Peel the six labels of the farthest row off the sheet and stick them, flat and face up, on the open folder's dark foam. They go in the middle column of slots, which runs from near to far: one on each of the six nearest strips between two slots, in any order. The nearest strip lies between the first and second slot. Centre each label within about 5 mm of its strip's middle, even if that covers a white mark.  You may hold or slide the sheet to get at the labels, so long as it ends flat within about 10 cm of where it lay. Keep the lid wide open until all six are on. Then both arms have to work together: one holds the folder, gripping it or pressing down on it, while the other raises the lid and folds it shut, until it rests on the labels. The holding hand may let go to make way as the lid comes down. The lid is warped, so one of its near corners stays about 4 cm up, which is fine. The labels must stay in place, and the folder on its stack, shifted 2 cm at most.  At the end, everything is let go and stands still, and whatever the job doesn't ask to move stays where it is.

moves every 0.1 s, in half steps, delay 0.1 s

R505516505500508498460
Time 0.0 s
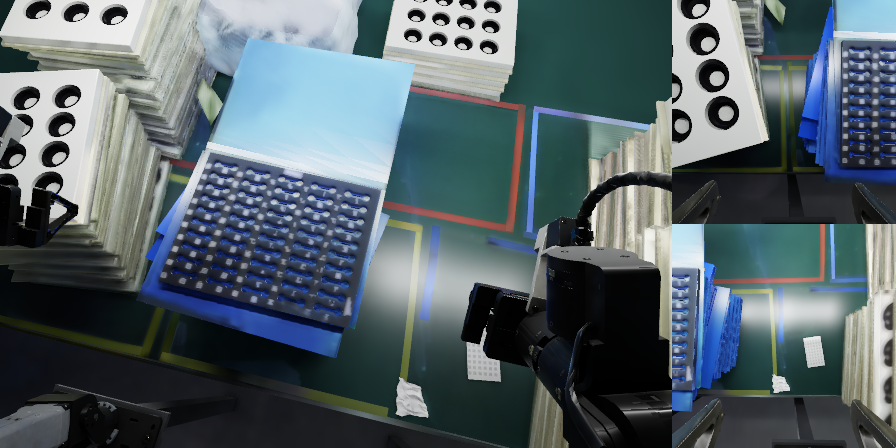C570 R553625272510587549598500481093 L406626301513586549597500474093

R513534509499514496460
R527568518499530496460
R537586526503544497466
R547598532509554496475
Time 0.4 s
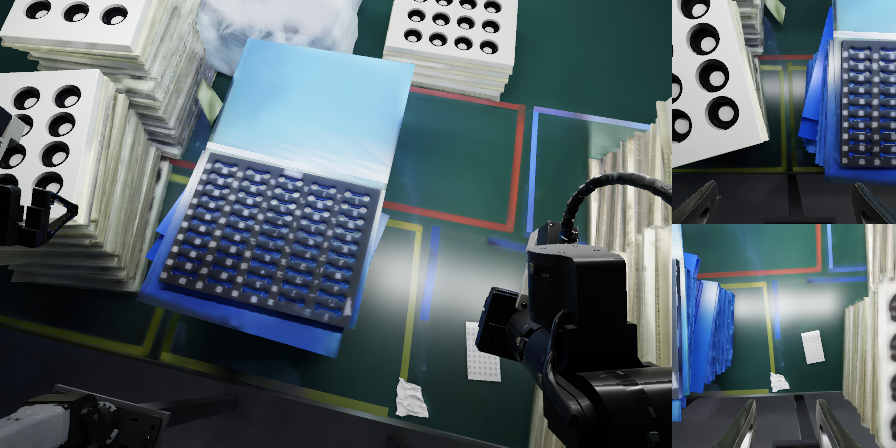C570 R554635273513589543597498474036 L406626301513586549597500474093

R551596539515562494492
R553594543518566496500
R554594547519568495500
R554604545517568494500
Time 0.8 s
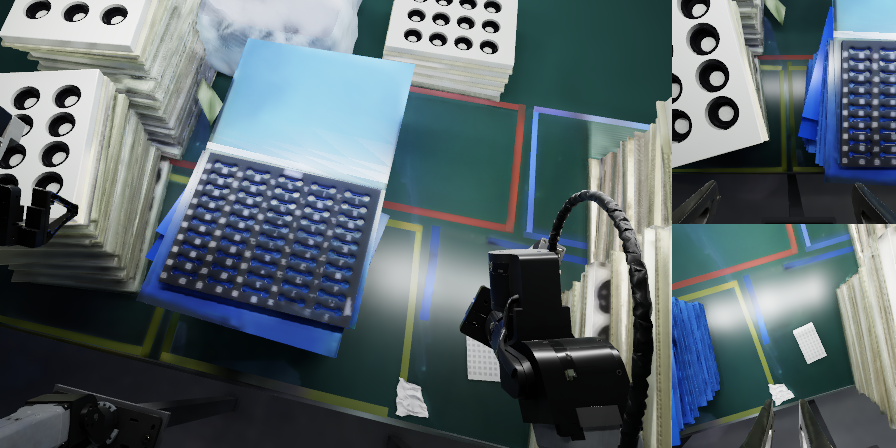C570 R560655275525590536587496451020 L406626301513586549597500474093

R551612541515568492500
R547614534515568492500
R546612530515570492500
R540614521515570492500
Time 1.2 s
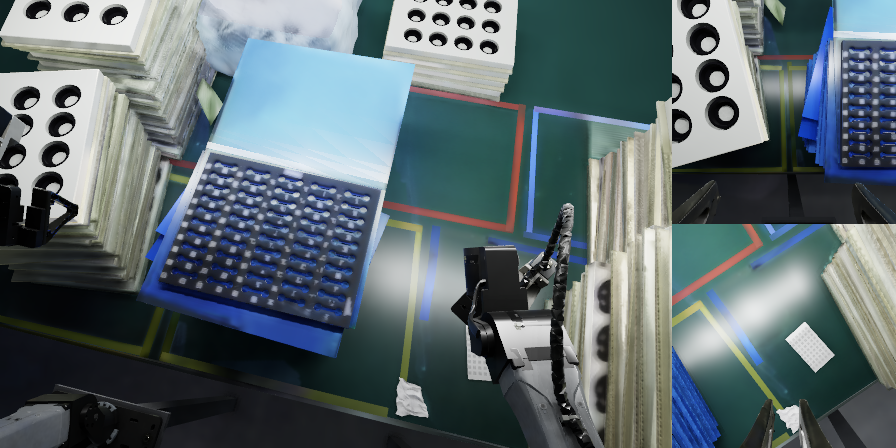C570 R565676278536590526568494427020 L406626301513586549597500474093

R537616516515570492500
R535618508514568490500
R534620506512568491500
R536620504512568489500
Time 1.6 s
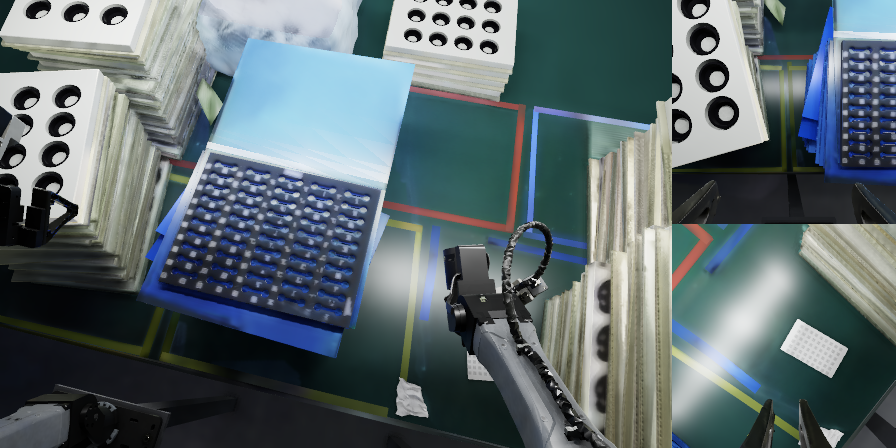C570 R569697278543589514543493410020 L406626301513586549597500474093

R537620501512570489500
R536606497510564489500
R535590502512558489500
R529564511512542489500
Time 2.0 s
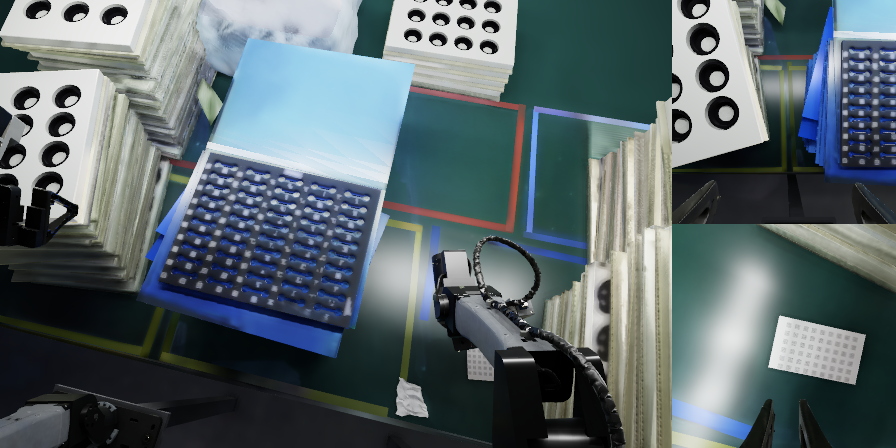C570 R572719275547588499513492401020 L406626301513586549597500474093

R526548512510532489500
R520532507506520490500
R519522502504512489500
R518510498502508489500
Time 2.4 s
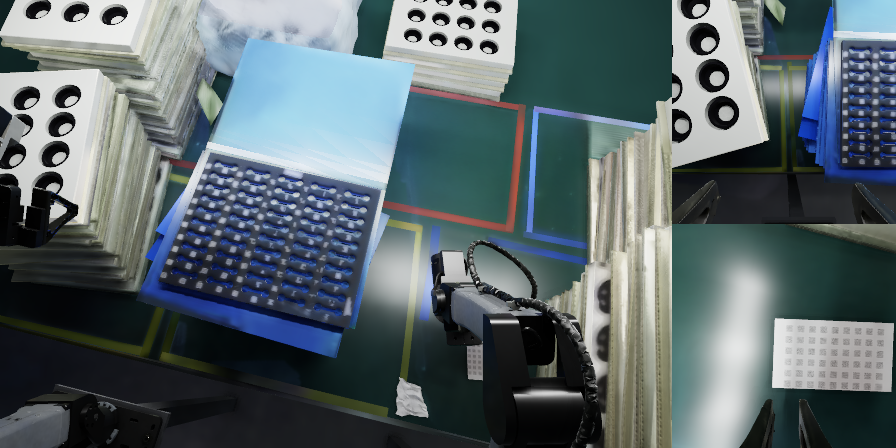C570 R574727277547588496499497400020 L406626301513586549597500474093

R518504496500506490500
R517500492496504491500
R518500490493504489500
R518500488493504489500
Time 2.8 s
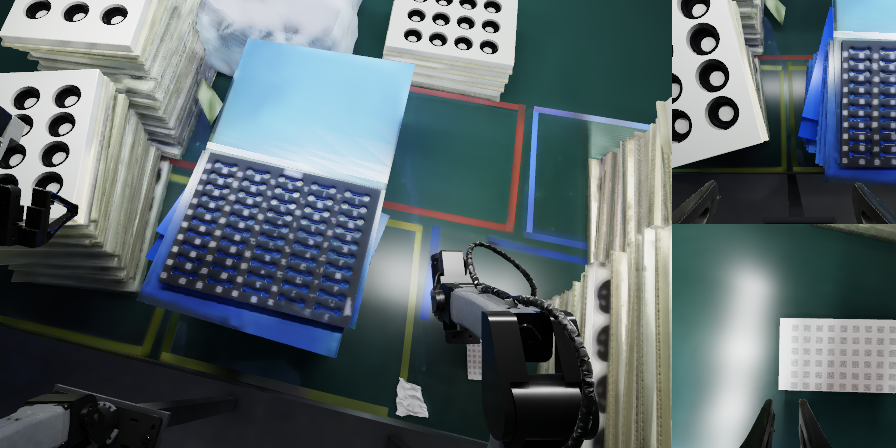C570 R574728278547588498497499400020 L406626301513586549597500474093

R518500488493502489500
R516498488494502491500
R510498489495502495500
R506498492
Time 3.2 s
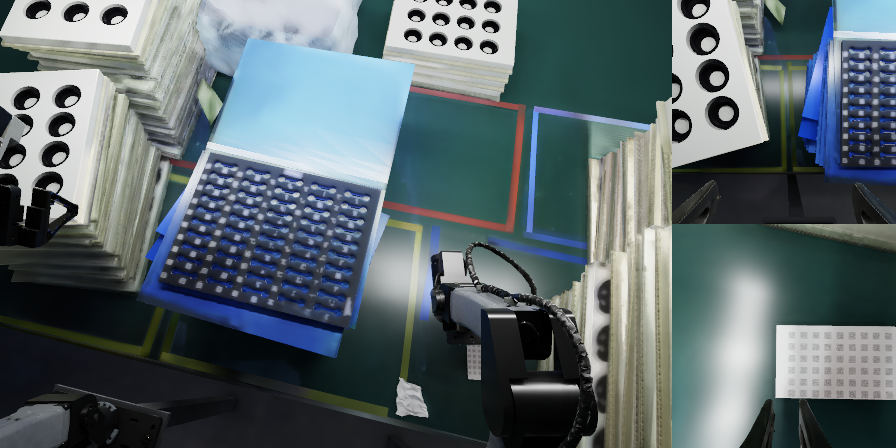C570 R575729277550587496496498400020 L406626301513586549597500474093

R501500496
hold
hold
hold
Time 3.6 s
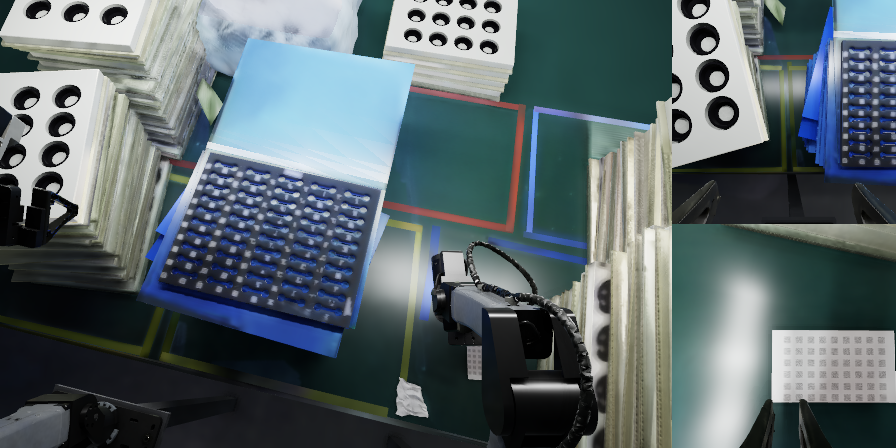C570 R576728276551586495496497400020 L406626301513586549597500474093

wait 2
R498506500
R498512499
R498522499
R496528501502502500500
R497528503
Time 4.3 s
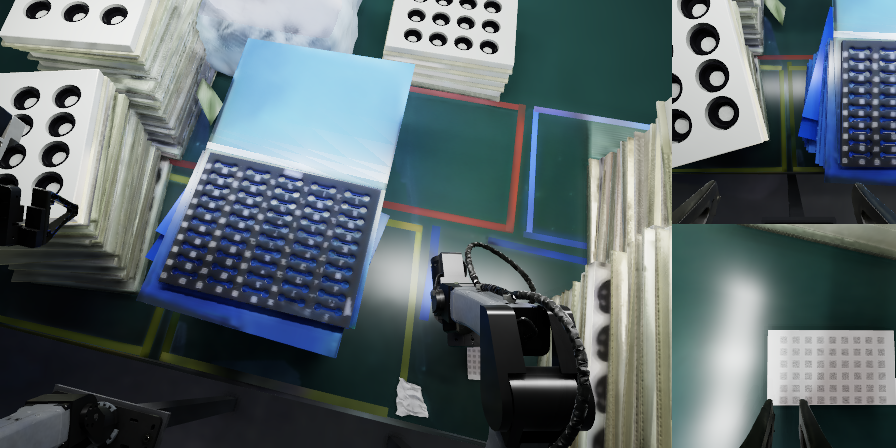C570 R576730275551586493496495400020 L406626301513586549597500474093

R497524505
R498514511506500501500
R497510513506500501500
R496506511
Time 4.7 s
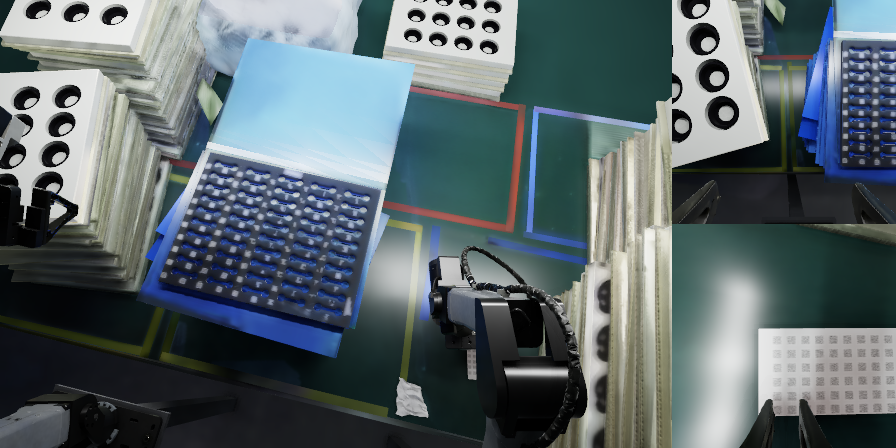C570 R576734274551586492494494400020 L406626301513586549597500474093

R496504509
R498502507
R498502507
R498502507
R498500507
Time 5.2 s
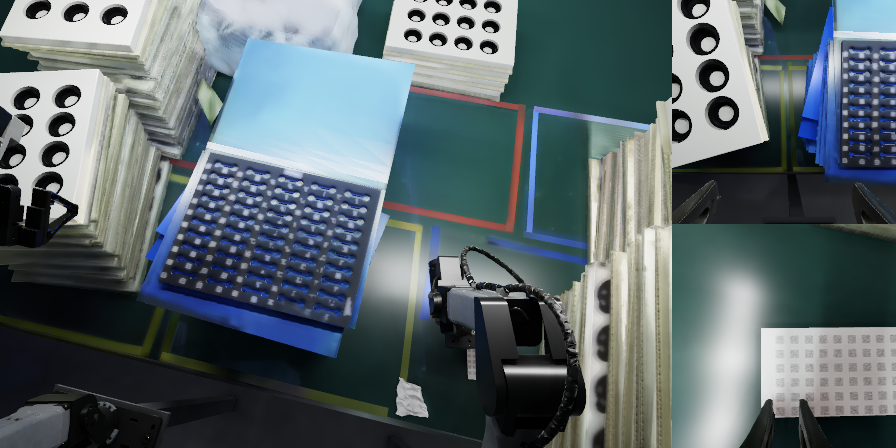C570 R576734275551586493494495400020 L406626301513586549597500474093

R497504505
R499506502
R498508500
R500508500
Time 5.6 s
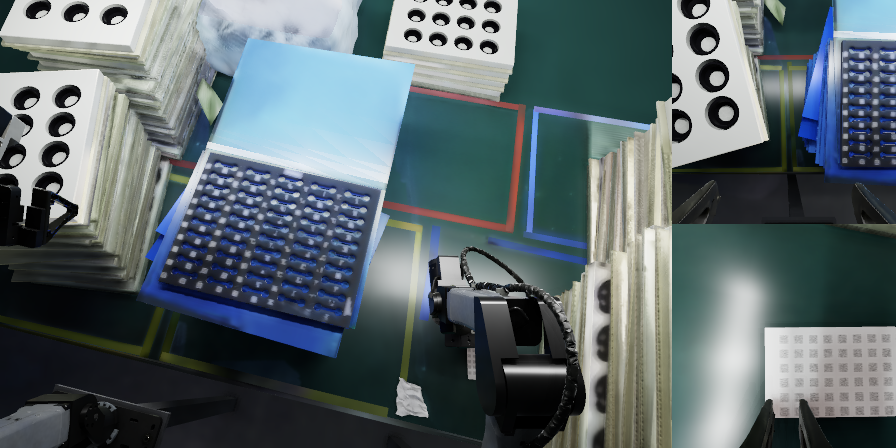C570 R576735275551586494494496400020 L406626301513586549597500474093

R498508499
R498508499
R498508499
R498508499
R498508499
R497508497
R497508497
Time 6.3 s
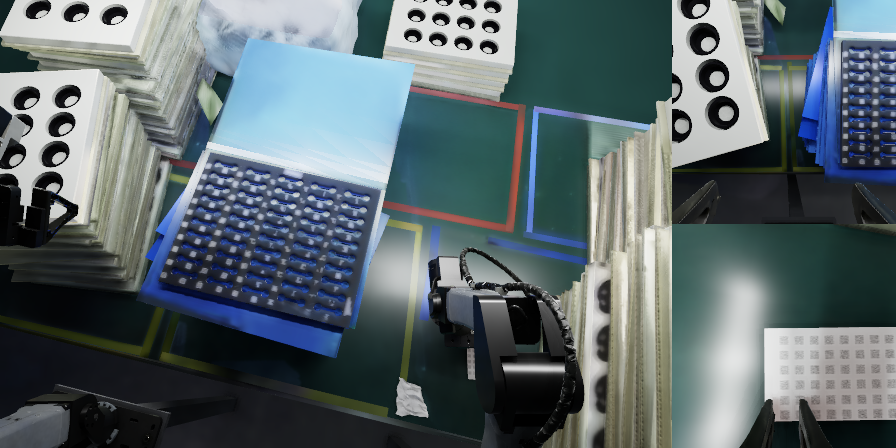C570 R576735276551586494494497400020 L406626301513586549597500474093

R495506497
R495506497
R495506497
R496506499
R494506501
R492506502
R490506500
R492506502
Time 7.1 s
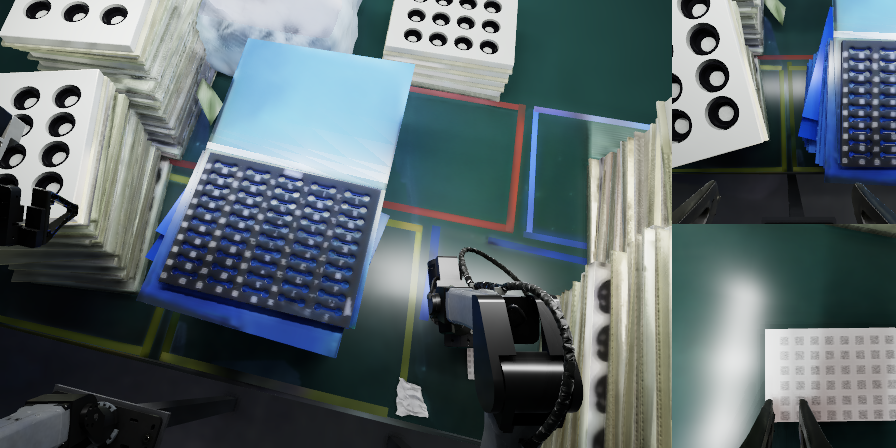C570 R576735276552585494494497400020 L406626301513586549597500474093

R492506502
R492506502
R492506502
R492506502
R492506502
R492506500
R492506502
R492506502
R494506501
R492506502
R490506502
R490506502
R490506500
R492506502
R492506502
R490506502
R492506500
R492506502
R490506502
R492506502
R494506501
R492506502
R490506502
R490506502
R490506502
R490506502
R490506502
R490506502
R490506502
R490506502
R490506502
R496498501
R500488500
R500476500
R498466500
R498452500
R498442500
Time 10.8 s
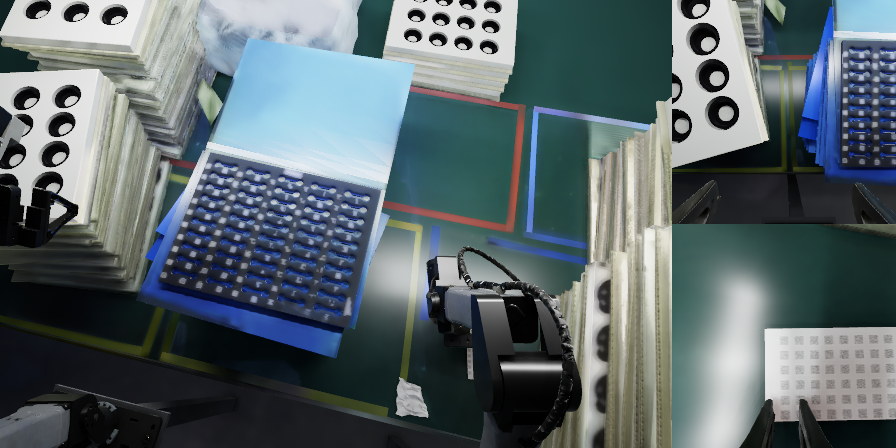C570 R576735276552585494494496400020 L406626301513586549597500474093

R500446500
R500458498
R500472492
R500476492
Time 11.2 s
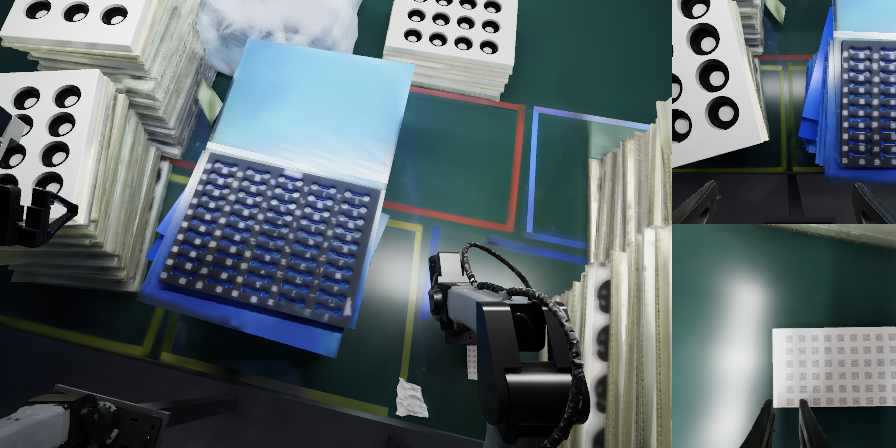C570 R576731277552585495494498400020 L406626301513586549597500474093

R501476496
R501476496
R501478498
R502484500
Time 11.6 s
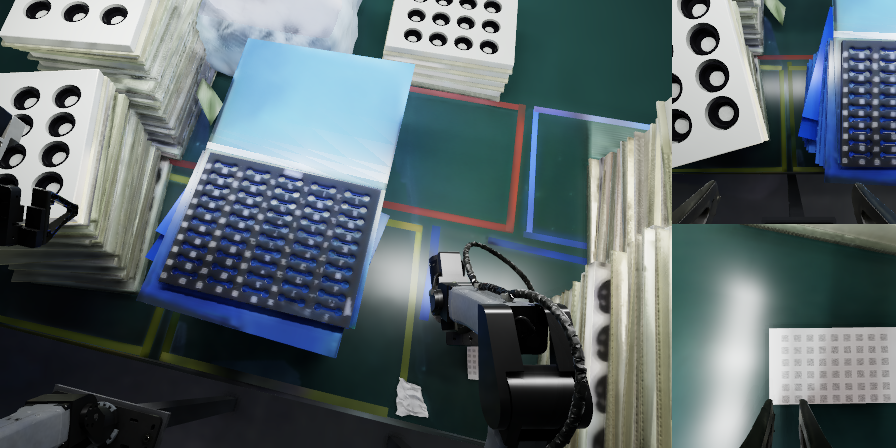C570 R576729276551586494494497400020 L406626301513586549597500474093

R501494498
hold
hold
hold
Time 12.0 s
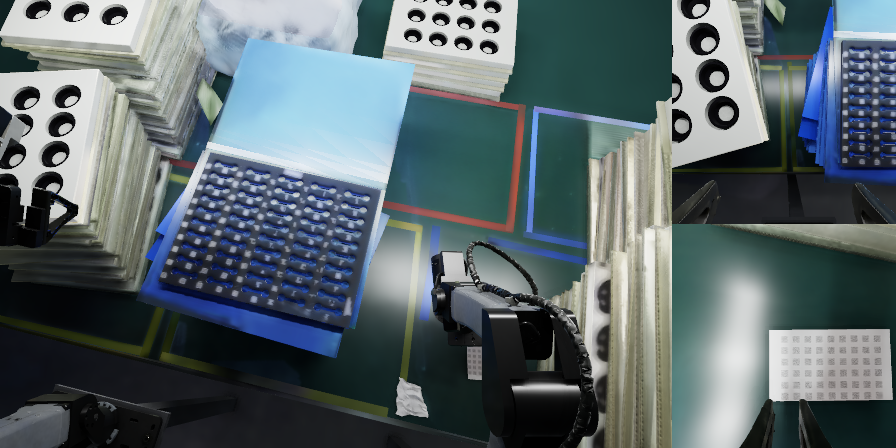C570 R576728276551586494495496400020 L406626301513586549597500474093

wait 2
R499506502
R497514503
R495524503
R493534504
R492540502
R492544500
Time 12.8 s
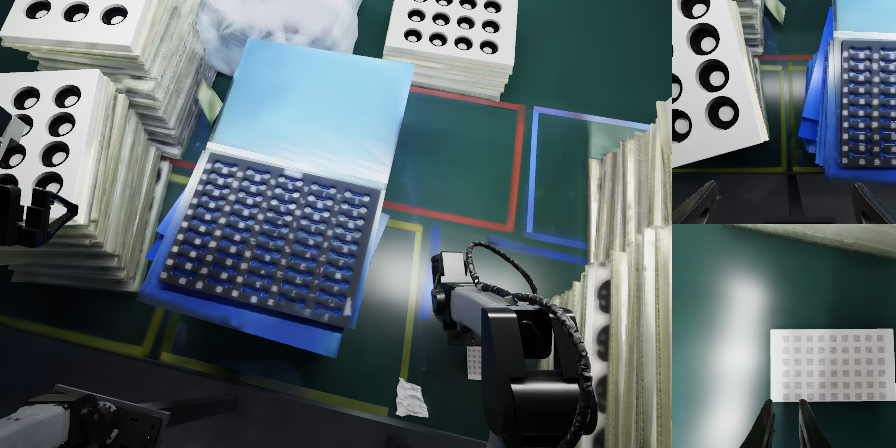C570 R576729276551586494495497400020 L406626301513586549597500474093

R494536501
R493530506
R493522506
R493520506
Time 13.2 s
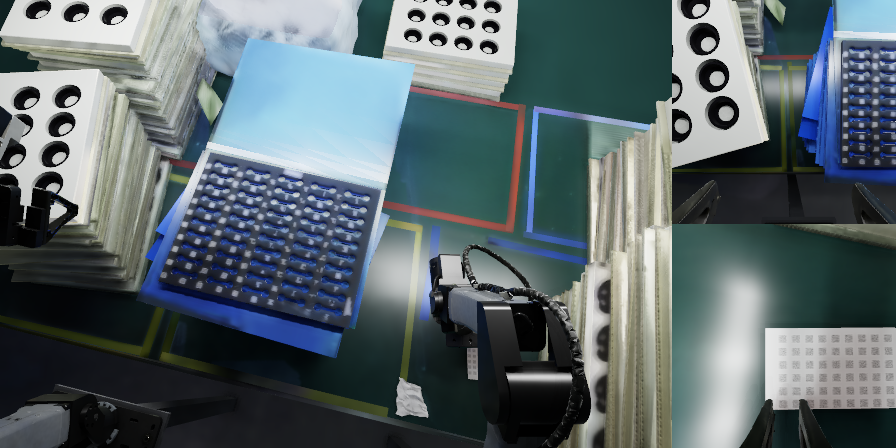C570 R576732275551586494495496400020 L406626301513586549597500474093

R495518505
R495518503
R495518503
R495516503
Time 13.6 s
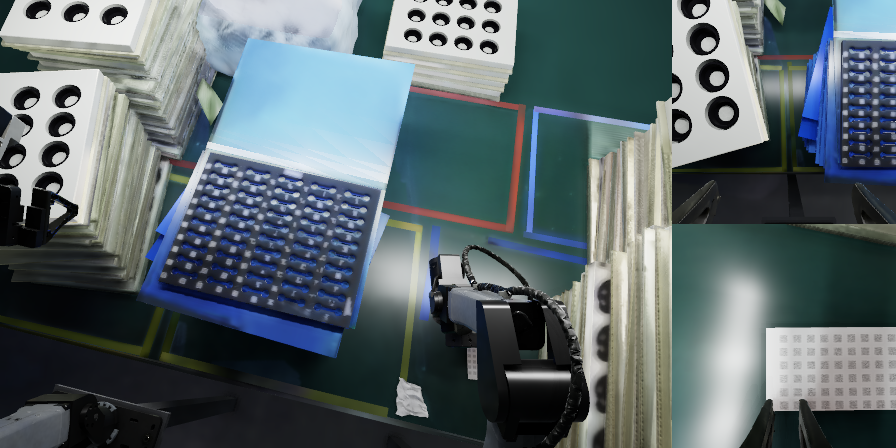C570 R576733275551586494494496400020 L406626301513586549597500474093

R495510505
R496508507
R499506504
R500508500
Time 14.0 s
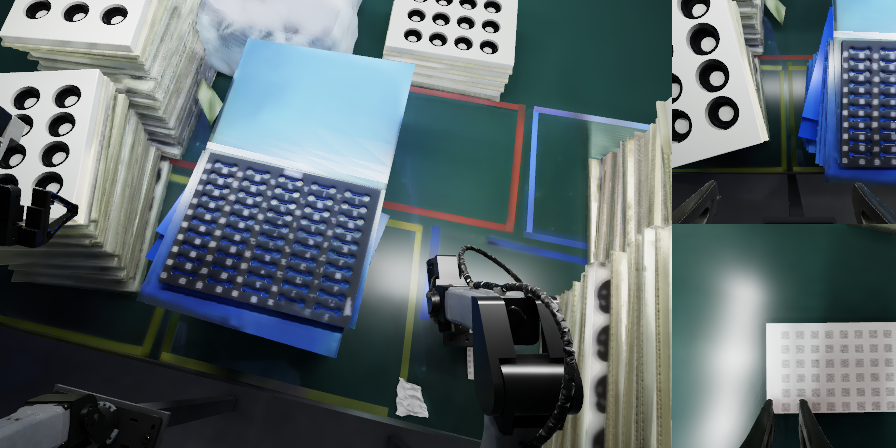C570 R575735276551586494494497400020 L406626301513586549597500474093

R499508496
R499508494
R499508494
R499508494
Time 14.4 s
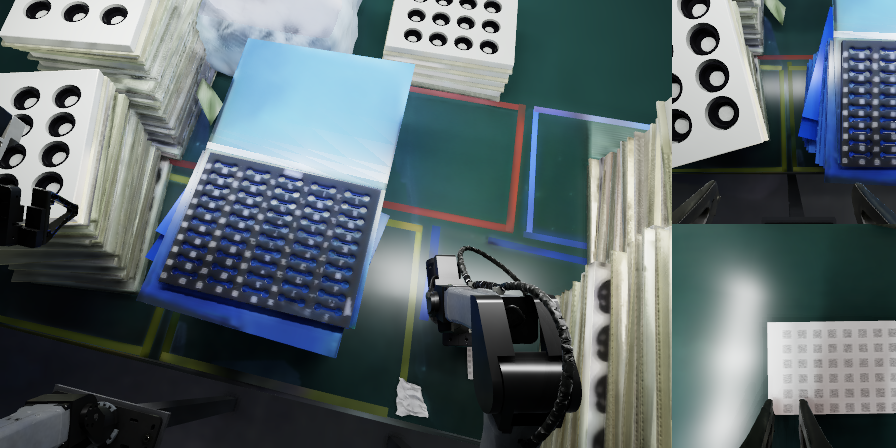C570 R575735276551586494494497400020 L406626301513586549597500474093

R499506494
R499506494
R499506494
R499506494
R499506494
R499506494
R499506494
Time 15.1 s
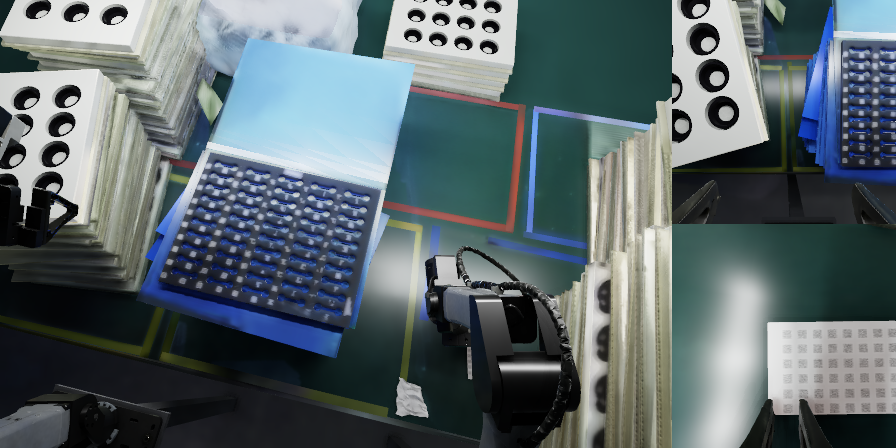C570 R575735276551586495494497400020 L406626301513586549597500474093

R499506496
R499506494499500502486
R499506496499500502486
R498506492499500502494
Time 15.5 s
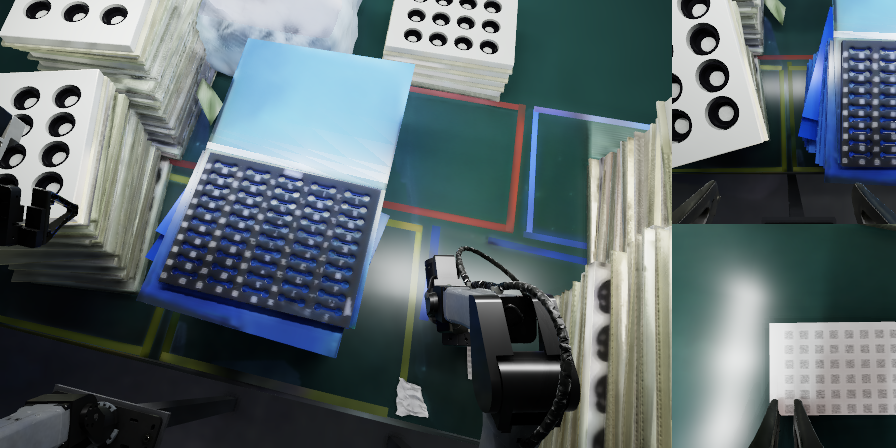C570 R575735276552585495494498400010 L406626301513586549597500474093

R499506494
R499506494
R499506494
R498498499
R499488502
R499454502
R497418503499498502500
R495372503499478502500
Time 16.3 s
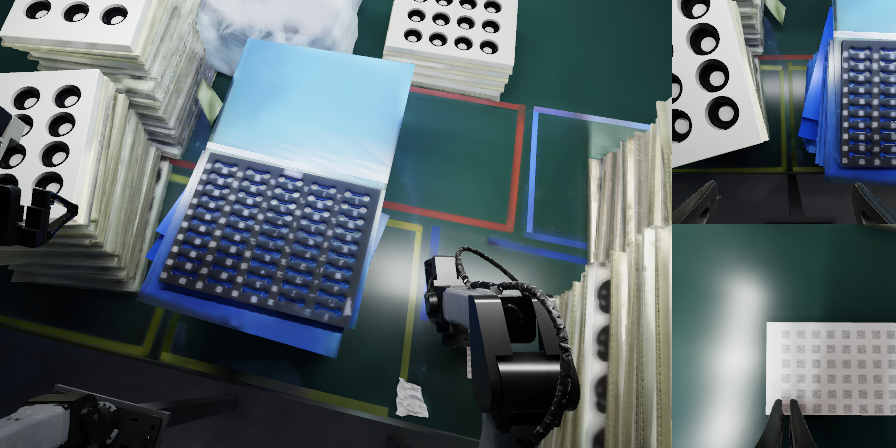C570 R575735276552585494494497400007 L406626301513586549597500474093

R493336506500458502500
R488322503498442500500
R484328500495432497500
R478340495491428496500
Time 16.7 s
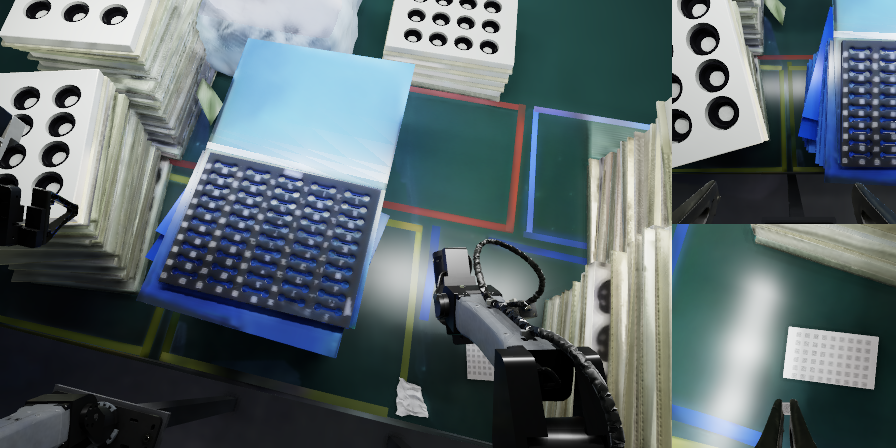C570 R573712279550586507512502401007 L406626301513586549597500474093

R473346490489428496500
R470346493488428495500
R468344495488426495500
R462338505493426496500
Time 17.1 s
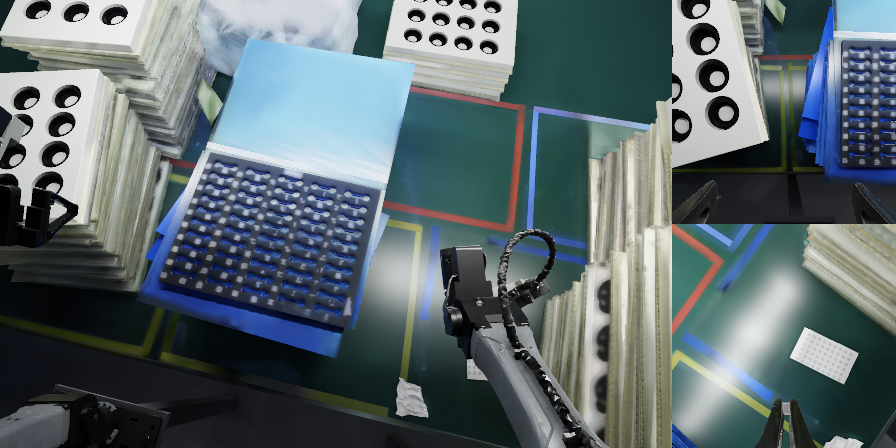C570 R568690281545586522544500410007 L406626301513586549597500474093

R459336508495426497500
R447342509495426497500
R436350507495426497500
R416368512495426497500
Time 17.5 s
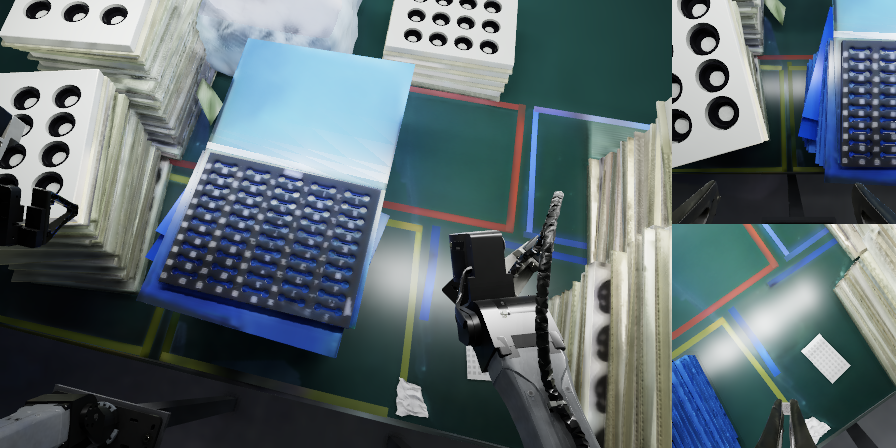C570 R560667286535586536572499431007 L406626301513586549597500474093

R403380515495426497500
R386408523497426497500
R377438529495428497500
R371472535495430497500
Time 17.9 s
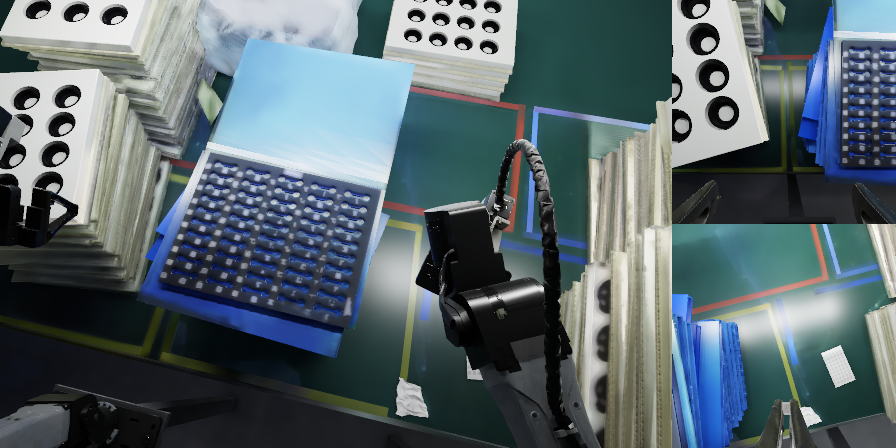C570 R543650292520586547593499462007 L406626301513586549597500474093

R370482539498432499500
R367478544502432500500
R366472549504432501500
R362466552507430502500
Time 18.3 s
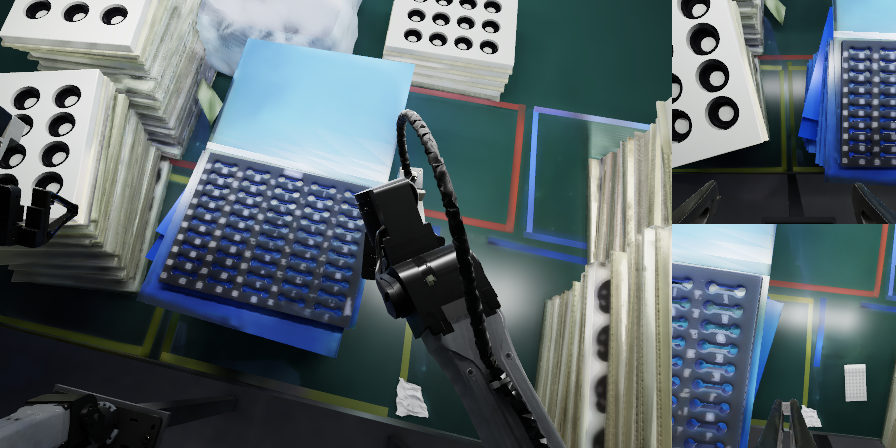C570 R520652299505588546600497496007 L406626301513586549597500474093

R362468550507430504500
R363472547505430503500
R362476543505430503500
R379484535505440503500
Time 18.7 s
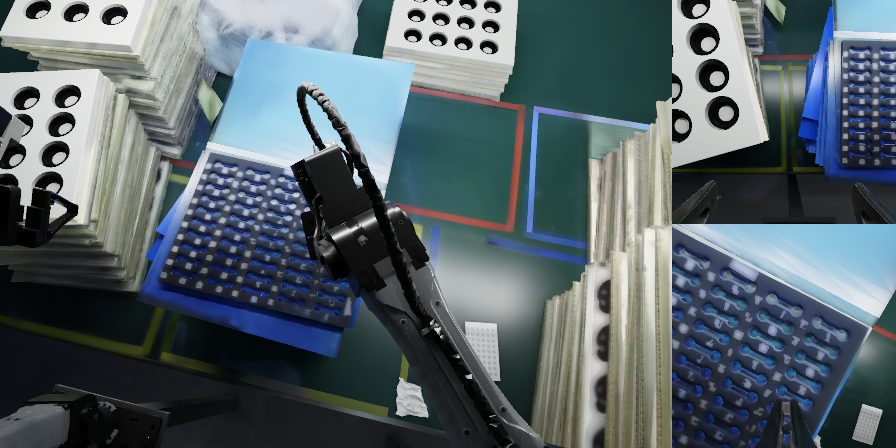C570 R496652309488588546595498530007 L406626301513586549597500474093

R399494524502452501500
R429500513502468501500
R447500511503482503500
R470498503503490503500
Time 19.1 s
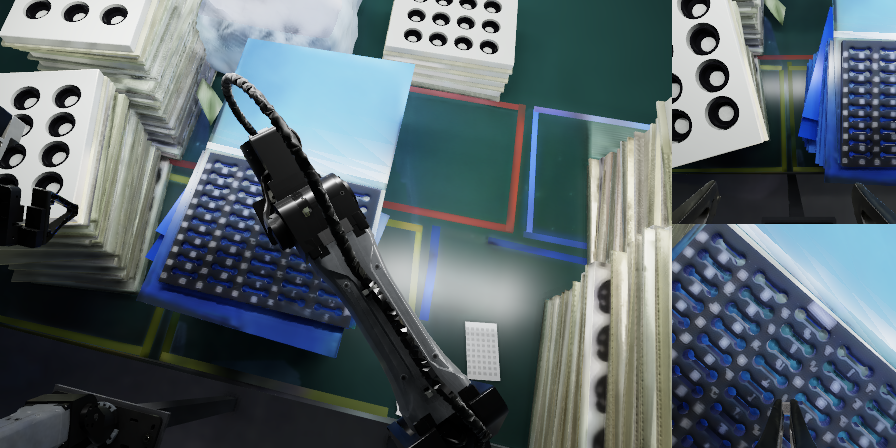C570 R479655314478588542587498550007 L406626301513586549597500474093

R479488505505494503500
R487480505505496505500
R491476506507498504500
R495474503507498504500
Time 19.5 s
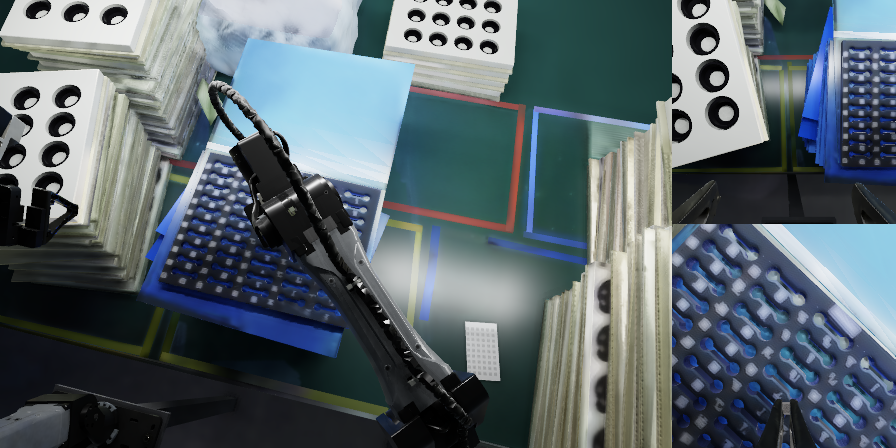C570 R476659315478589540586498552007 L406626301513586549597500474093

R497472503507498504500
R497474503508498506500
R497474505508498506500
R497472505508498506500
R497464505508498506500
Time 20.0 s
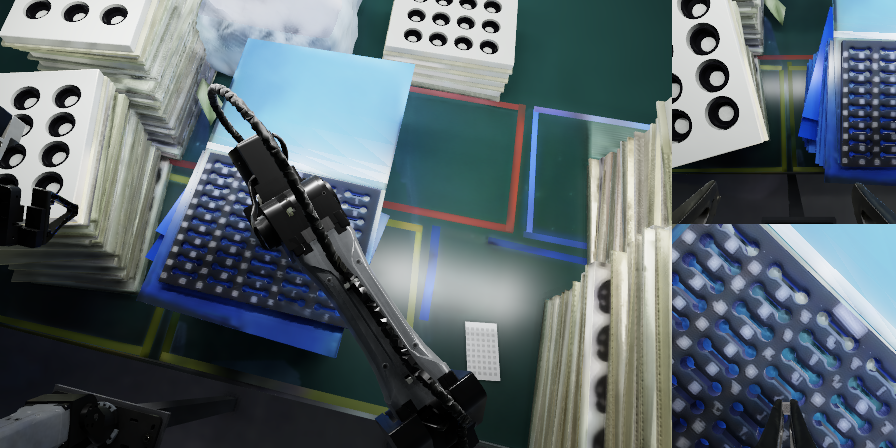C570 R476660314478589540585498552007 L406626301513586549597500474093

R499464502507498504500
R500466502507498504500
R500470502505498505500
R502478500
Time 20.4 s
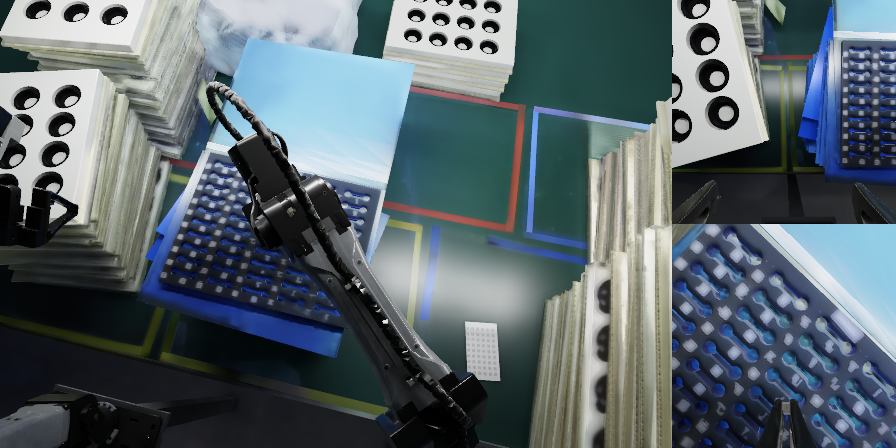C570 R475658315477588541585498552007 L406626301513586549597500474093

R502484500
R502490500
hold
hold
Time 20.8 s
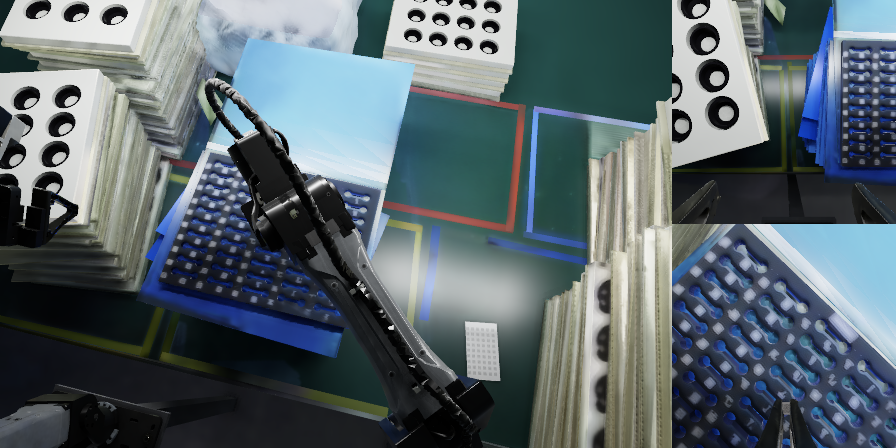C570 R475655315475587542585499553007 L406626301513586549597500474093

R500504502
R500504502
R500504502
R500504500
R498504500
R500504500
R500504502
R500504502
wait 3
R498512499
R495520497
R494534493
R496538491
R496528493
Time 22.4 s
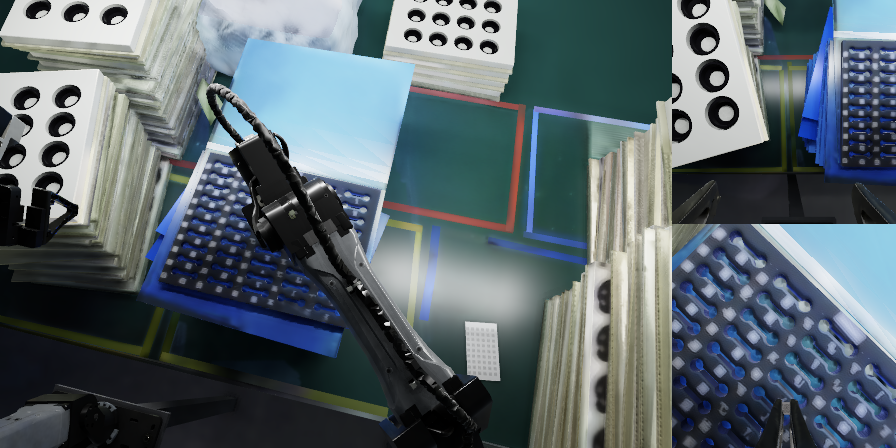C570 R475660315476588541585499553007 L406626301513586549597500474093

R495512495
R493502496505502503500
R495500495
R495500495
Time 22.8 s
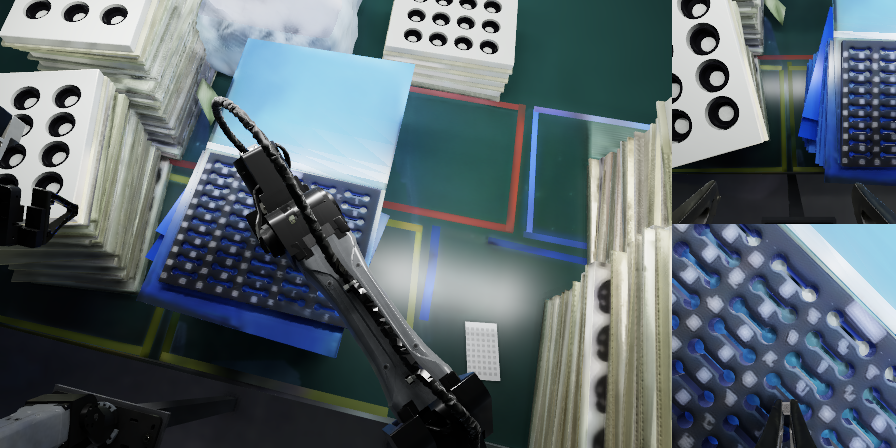C570 R475665315476588541585499553007 L406626301513586549597500474093

R498504492
R498502490
R498502490
R498502490
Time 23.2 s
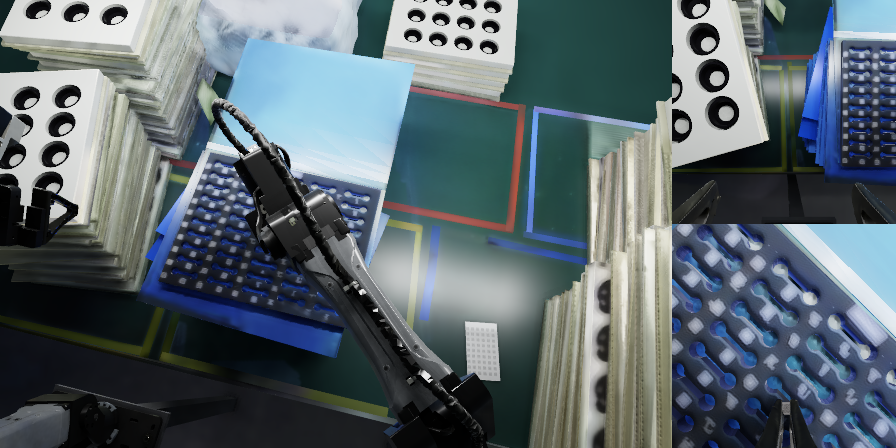C570 R475665315475587542585499553007 L406626301513586549597500474093

R498502490
R498502490
R498502490
R498502490
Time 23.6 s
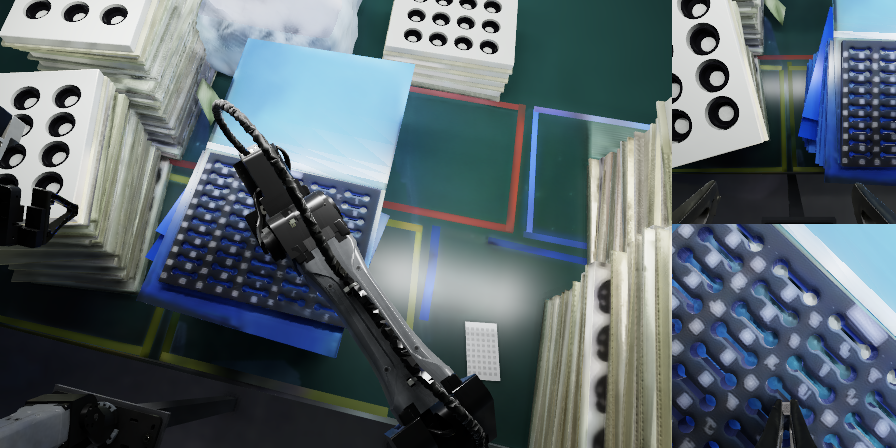C570 R474665315475587542585499553007 L406626301513586549597500474093

R501502494
R503502495
R503502497
R503502497
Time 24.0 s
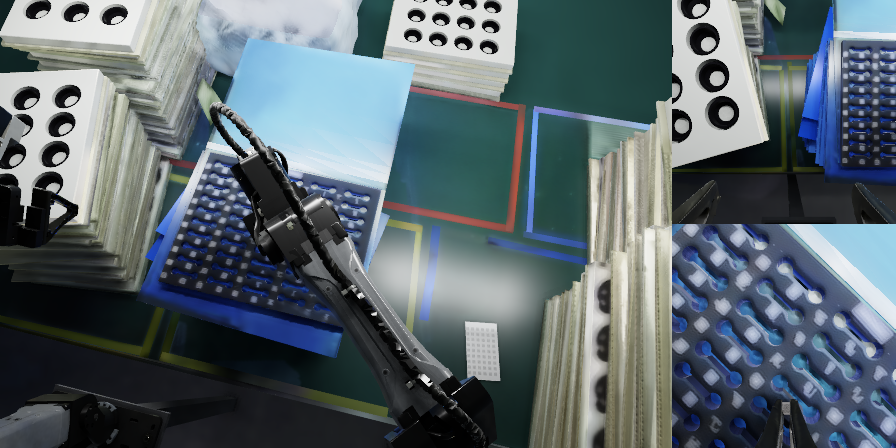C570 R474665314475587542585499553007 L406626301513586549597500474093

R503502497
R503502497
R503502497
R504502499
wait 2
R502502500500500498512
R502500500500500500512
R502488500502500501508
R502476500505500503500
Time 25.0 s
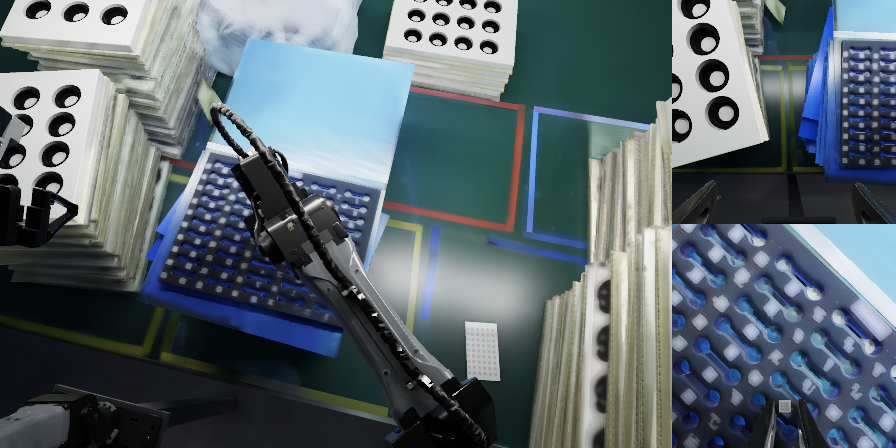C570 R474665313475587542585499553018 L406626301513586549597500474093

R499472502502500501500
R496468507500500500500
R492476510
R491498513
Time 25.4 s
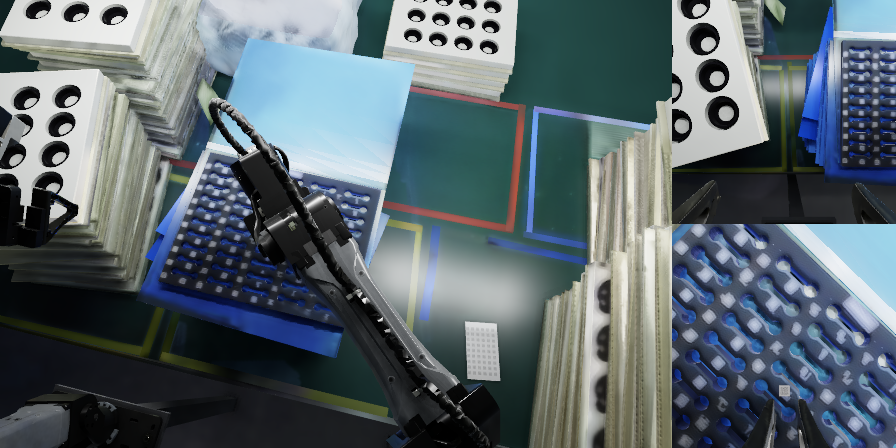C570 R475659313475587543585499553018 L406626301513586549597500474093

R496536507
R496546507
R494544510
R492538510
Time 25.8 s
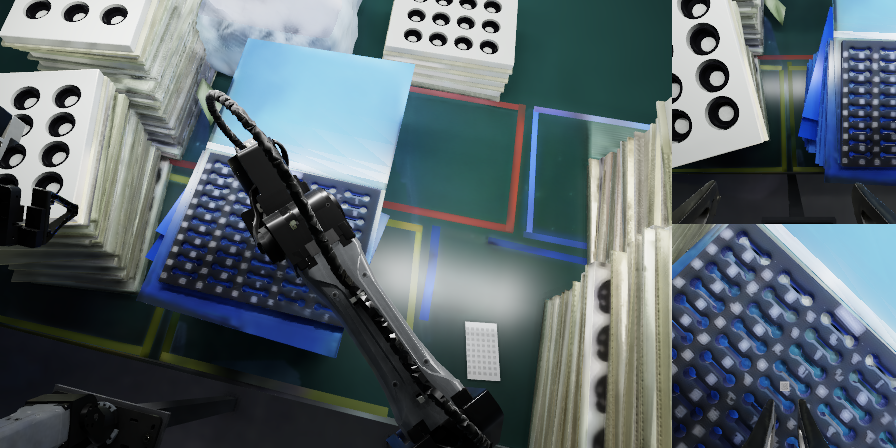C570 R475658312475587543585499553018 L406626301513586549597500474093

R491530514
R491530514
R489530515
R489530515
R491528513
R492518510
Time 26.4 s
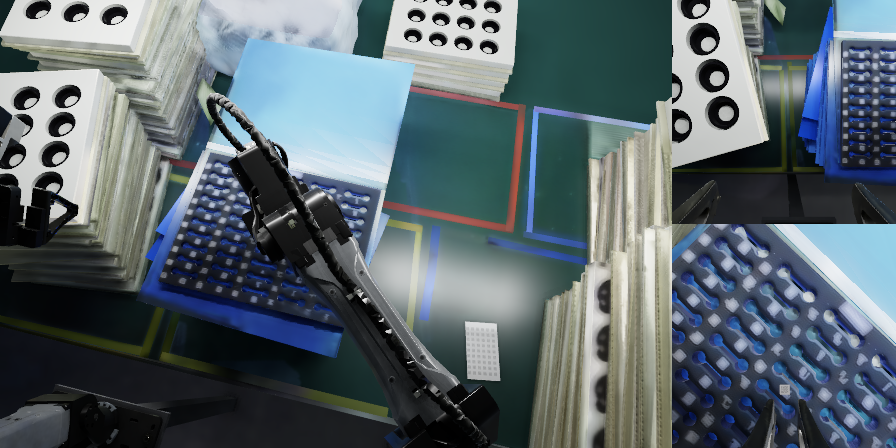C570 R475660313476588542585499553018 L406626301513586549597500474093

R496506507
R497498505
R499496502
hold
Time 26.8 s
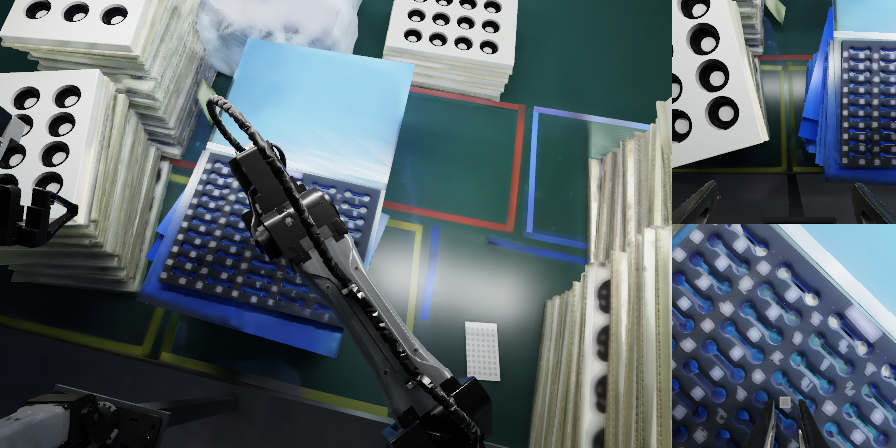C570 R474662314476587542585499553018 L406626301513586549597500474093

hold
hold
R500500500500500500481
R500504500500500500481
R500508500500500500495
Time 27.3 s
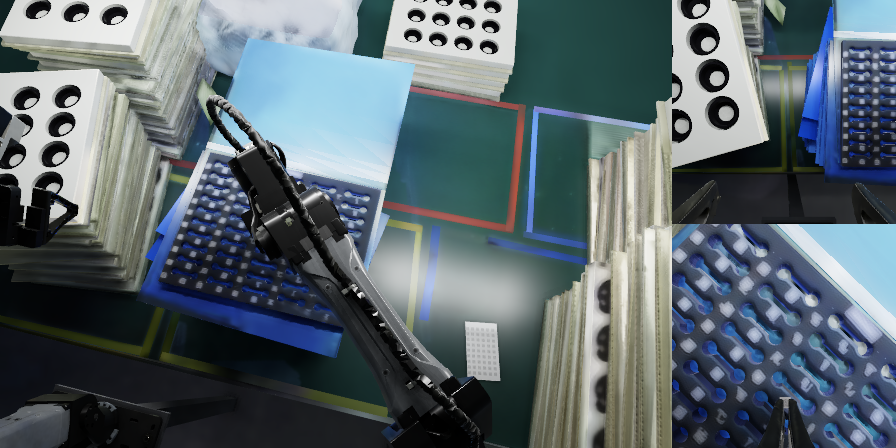C570 R474662314475587542585499553003 L406626301513586549597500474093

R500514500498500499500
R500520500
R501522498
R501522498495500497500
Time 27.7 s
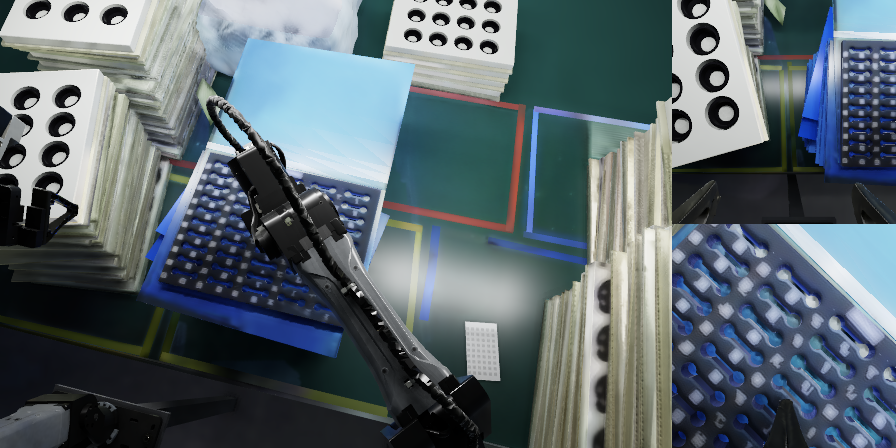C570 R474663314475587542585499553000 L406626301513586549597500474093

R503522495
R503518495
R503516495
R503514495
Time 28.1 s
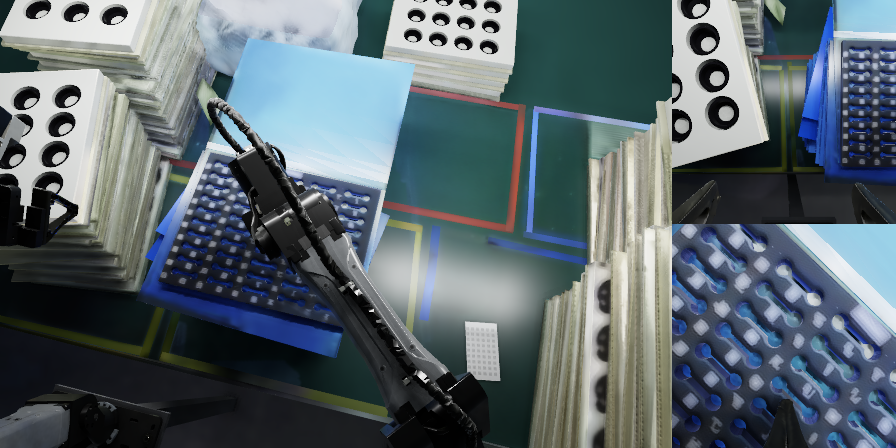C570 R474664314476588541585499553000 L406626301513586549597500474093

R503514495
R503514495
R503514495
R503514495
R503514495
R503502497500500498500
R501492498500500500500
R503480497502500501500
R503468495505500503500
R505454495507500504500
R504440493510500506500
R516432490510506506520
R529424485510512506520
R562420475509526504514
R594424465507538502500
R628434459506552501500
